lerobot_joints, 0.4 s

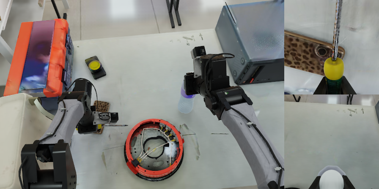R joints 7 87 78 -33 3 2, 437 -176 239, 74 6 -67, 8 -100 0, 32. L joints -4 109 80 -58 0 84, 359 214 56, 4 0 -100, -100 -4 -4, 19. Camera 30 23 877, 49 -2 -87, -9 -100 -2
{"right_j1.pos": 7.2, "right_j2.pos": 87.3, "right_j3.pos": 78.1, "right_j4.pos": -32.5, "right_j5.pos": 2.5, "right_j6.pos": 1.5, "right_grip.pos": 34, "left_j1.pos": -3.7, "left_j2.pos": 108.7, "left_j3.pos": 79.6, "left_j4.pos": -57.6, "left_j5.pos": 0.3, "left_j6.pos": 84.3, "left_grip.pos": 21}

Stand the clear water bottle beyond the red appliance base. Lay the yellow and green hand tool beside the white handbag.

{"right_j1.pos": 11.9, "right_j2.pos": 97.3, "right_j3.pos": 92.1, "right_j4.pos": -30.7, "right_j5.pos": 3.0, "right_j6.pos": 1.8, "right_grip.pos": 0, "left_j1.pos": -1.7, "left_j2.pos": 96.4, "left_j3.pos": 67.1, "left_j4.pos": -51.7, "left_j5.pos": 0.1, "left_j6.pos": 75.0, "left_grip.pos": 0}
